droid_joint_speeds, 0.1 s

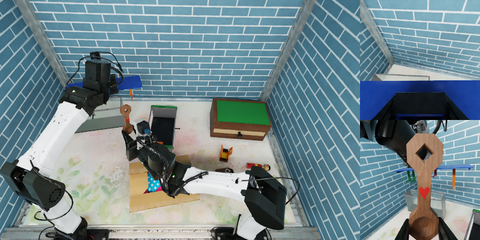R joints 66 91 60 37 27 7, 273 110 327, 78 63 9, 63 -76 -18, 33. L joints -20 98 110 -41 -33 -14, 475 231 377, 87 25 -42, 26 -96 -4, 56. Camera -132 -48 875, 64 -2 -77, -1 -100 2

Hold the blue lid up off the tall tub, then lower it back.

[0.13, 0.29, 0.21, 0.22, 0.53, -0.26, 1.00, -0.31, 0.03, 0.43, -0.57, -0.25, -0.18, 0.85]
